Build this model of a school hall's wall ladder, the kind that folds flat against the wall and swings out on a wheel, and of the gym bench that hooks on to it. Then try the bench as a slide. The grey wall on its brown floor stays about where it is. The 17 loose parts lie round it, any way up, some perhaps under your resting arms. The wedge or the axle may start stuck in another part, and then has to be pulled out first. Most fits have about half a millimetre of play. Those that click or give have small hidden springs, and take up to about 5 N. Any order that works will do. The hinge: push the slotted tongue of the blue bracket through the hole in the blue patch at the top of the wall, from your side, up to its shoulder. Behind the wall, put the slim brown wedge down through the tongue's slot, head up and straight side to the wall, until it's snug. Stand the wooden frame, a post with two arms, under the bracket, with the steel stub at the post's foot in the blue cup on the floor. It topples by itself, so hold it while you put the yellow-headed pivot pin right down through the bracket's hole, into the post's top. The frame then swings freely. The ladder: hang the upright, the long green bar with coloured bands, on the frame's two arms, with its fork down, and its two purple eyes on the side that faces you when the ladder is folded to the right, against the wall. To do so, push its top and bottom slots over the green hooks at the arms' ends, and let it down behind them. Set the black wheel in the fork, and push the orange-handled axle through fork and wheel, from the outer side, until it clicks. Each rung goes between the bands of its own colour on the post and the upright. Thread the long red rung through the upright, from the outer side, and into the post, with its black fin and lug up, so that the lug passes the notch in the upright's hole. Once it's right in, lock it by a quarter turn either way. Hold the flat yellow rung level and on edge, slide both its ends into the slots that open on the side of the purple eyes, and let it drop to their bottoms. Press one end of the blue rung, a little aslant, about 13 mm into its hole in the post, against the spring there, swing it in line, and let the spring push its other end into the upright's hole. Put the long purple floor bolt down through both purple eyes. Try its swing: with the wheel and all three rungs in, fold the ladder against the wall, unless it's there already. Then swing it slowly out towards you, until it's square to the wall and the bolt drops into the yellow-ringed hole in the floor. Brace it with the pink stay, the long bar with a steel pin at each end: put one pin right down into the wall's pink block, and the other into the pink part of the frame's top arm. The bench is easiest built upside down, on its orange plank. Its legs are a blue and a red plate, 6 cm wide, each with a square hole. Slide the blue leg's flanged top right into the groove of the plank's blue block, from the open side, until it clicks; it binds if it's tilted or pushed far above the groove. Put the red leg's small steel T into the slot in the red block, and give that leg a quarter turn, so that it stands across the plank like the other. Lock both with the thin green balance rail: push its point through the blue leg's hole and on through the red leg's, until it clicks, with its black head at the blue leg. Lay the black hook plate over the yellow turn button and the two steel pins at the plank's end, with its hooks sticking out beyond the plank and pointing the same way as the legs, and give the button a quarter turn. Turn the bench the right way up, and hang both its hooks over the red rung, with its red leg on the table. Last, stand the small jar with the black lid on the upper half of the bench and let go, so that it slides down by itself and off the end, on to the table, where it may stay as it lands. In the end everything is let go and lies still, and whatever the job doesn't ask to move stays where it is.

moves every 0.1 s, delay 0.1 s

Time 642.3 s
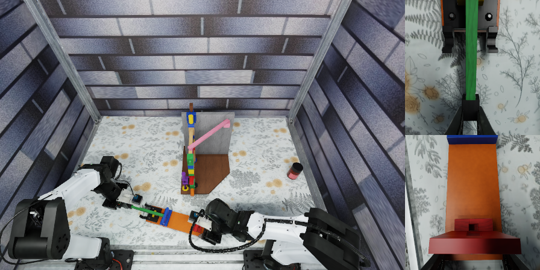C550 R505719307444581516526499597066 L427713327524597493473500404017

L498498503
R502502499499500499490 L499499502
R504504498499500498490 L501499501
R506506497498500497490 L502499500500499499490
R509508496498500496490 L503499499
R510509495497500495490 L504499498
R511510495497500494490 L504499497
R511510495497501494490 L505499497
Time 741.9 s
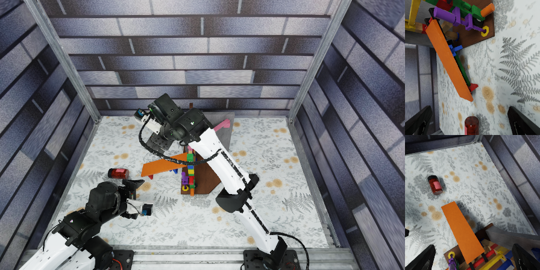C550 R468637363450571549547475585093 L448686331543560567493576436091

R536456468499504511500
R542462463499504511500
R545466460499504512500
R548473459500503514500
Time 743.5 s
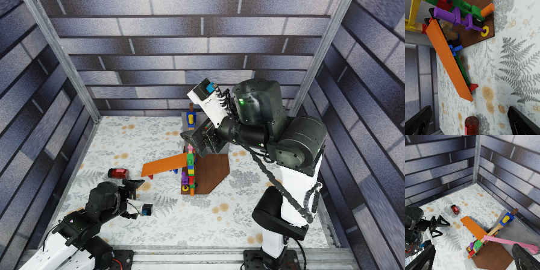C550 R500592334429542556559493580093 L448686331543560567493576436091

R549593461501501504500
R549593461502501504500
R549593461503501504500
R549593461503501503500
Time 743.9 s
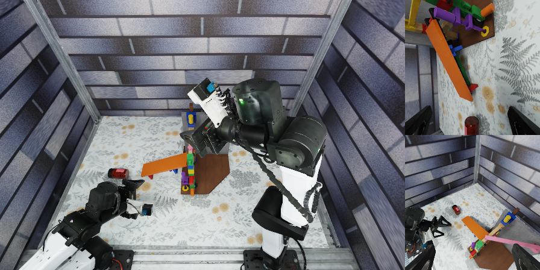C550 R500593334429543556560495580093 L448686331543560567493576436091

R550592460503501503500
R551591459503501504500
R552589458504501504500
R553588457504501504500
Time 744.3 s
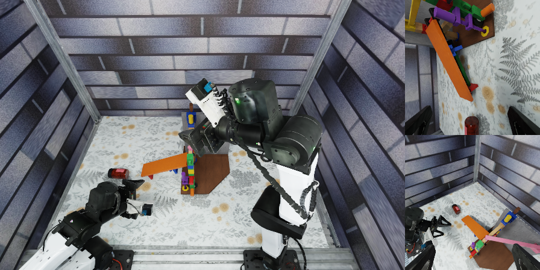C550 R499594334429544555560495580093 L448686331543560567493576436091

R553588457504500504500
R553588457504500504500
R553588457504500504500
R553588457504500505500
R553588457504500505500
R553587456504500505500
R553587456504500505500
R553587456504500505500
R553587457504500505500
R553587456504500505500
R553587456504500505500
R553587457504500505500
R553587456504500505500
R553587457504501505500
R553587456504500505500
R553587456504500505500
R553587456504500505500
R553587456504501505500
R553587456504501505500
R553587456504501505500
R553587456504501505500
R553587456504501505500
R553587456504501505500
R553587457504501505500
R553587457504501505500
R553587456504501505500
R563592448505501508500
R571598441505501511500
R578603435506501513500
R583608431506501515500
R586612429506501516500
R585618430506501516500
R582623432506501514500
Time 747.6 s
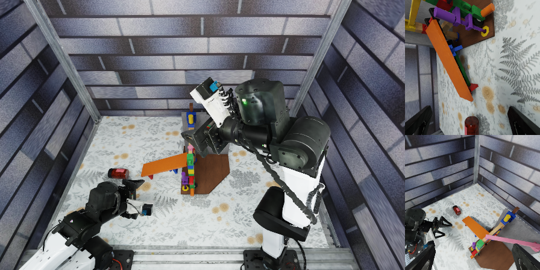C550 R502591332428541556561497580093 L448686331543560567493576436091

R579626435506501513500
R578628436506501512500
R578628436506500512500
R578628437507500511500
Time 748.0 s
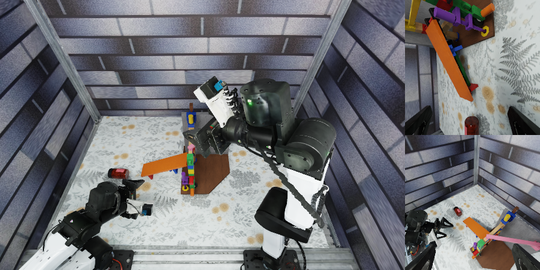C550 R503590332428540556561499579093 L448686331543560567493576436091

R577628437507500511500
R576630438507500510500
R575631439507500510500
R574631439507500510500
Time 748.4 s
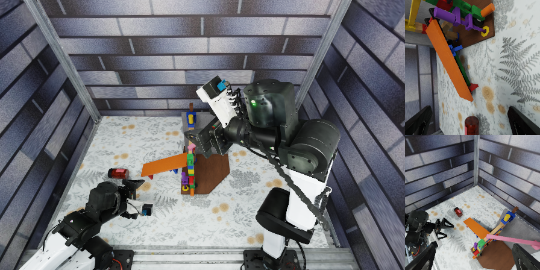C550 R503590331428539557561499579093 L448686331543560567493576436091

R574631440507500510500
R575631440507500510500
R575631440507500510500
R575631440507500510500
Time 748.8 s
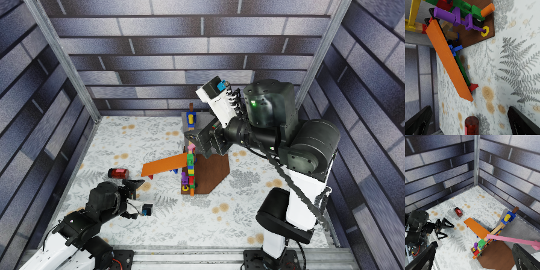C550 R503590331427539556561499579093 L448686331543560567493576436091

R575631440507500510500
R575631440507500510500
R575631440507500510500
R575631440507500510500
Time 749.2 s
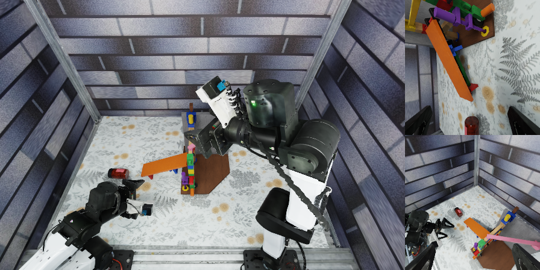C550 R503590331427539556561499579093 L448686331543560567493576436091

R575631440507500510500
R575631440507500510500
R575631440507500510500
R575632440507500510500
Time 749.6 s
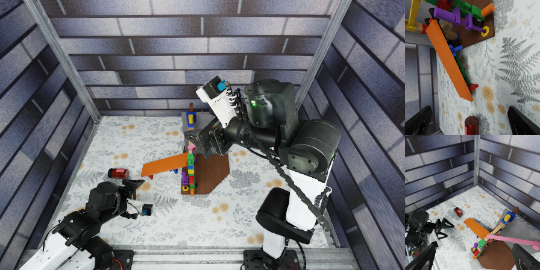C550 R503590331427539556561499579093 L448686331543560567493576436091

R575632440507500510500
R575632440506500510500
R575632440506500510500
R575632440507500510500
R575632440507500510500
R575632440506500510500
R575632440506500510500
R575632440506500510500
R575632440506500510500
R575632440506500510500
R575632440506500510500
R575632440506500510500
R575632440506500510500
R575632440506500510500
R575631440506500510500
R575632440506500510500
done
